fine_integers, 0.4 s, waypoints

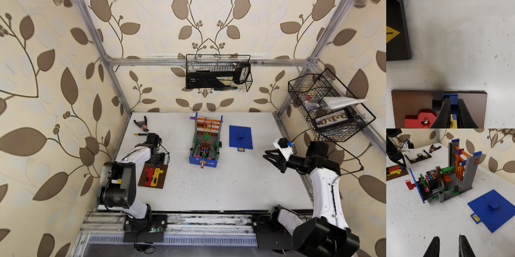R 245 -262 241, 57 70 -43, 78 -63 0, 20. L 311 281 43, 27 -3 -96, -9 -100 1, 9. Camera -127 70 889, 63 1 -78, 1 -100 -1
24510,-26176,24121,-21030,-9988,-13210,2047,31078,28118,4258,30866,-1362,4218,905

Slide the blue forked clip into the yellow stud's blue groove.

24504,-26172,24104,-21041,-9976,-13195,2106,30479,28112,3331,30836,-1473,4284,0
